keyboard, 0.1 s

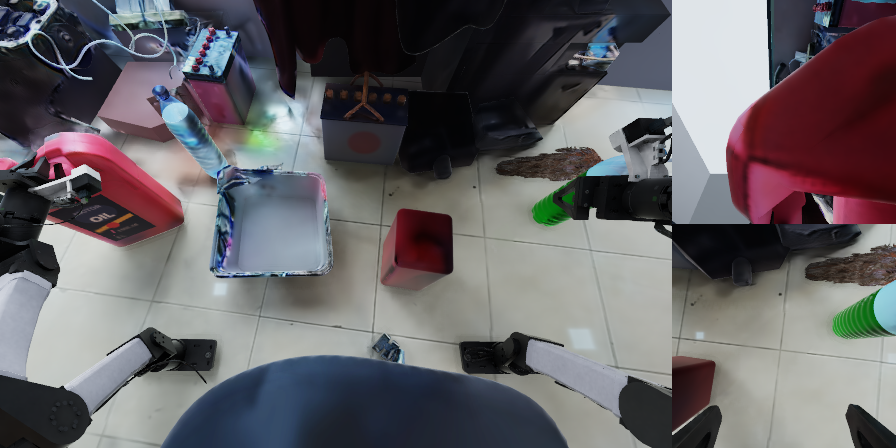R 443 429 222, 1 88 48, 100 0 -2, 92. L -556 428 315, -7 3 100, 4 100 -2, 13. Camera 749, -1 93 37, 100 1 0

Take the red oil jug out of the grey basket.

L> f7 k1 l1 x13
